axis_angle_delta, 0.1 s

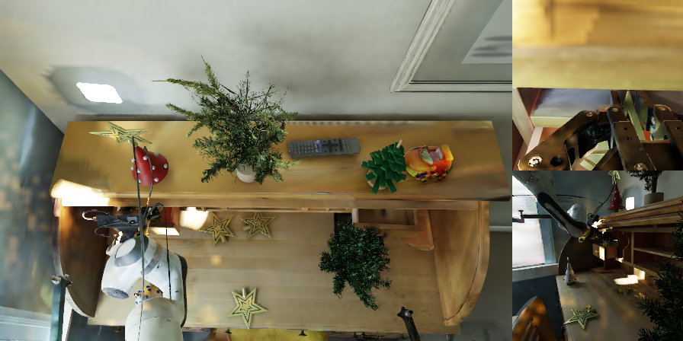R 651 544 269, 90 21 -38, 23 -97 0, 17. Camera 295 53 1413, 40 12 -91, 20 -98 -4

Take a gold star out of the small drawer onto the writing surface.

position: -0.1 -0.1 0.1; rotation: 0.24 -0.95 -0.18 0.7; gripper: 0.0
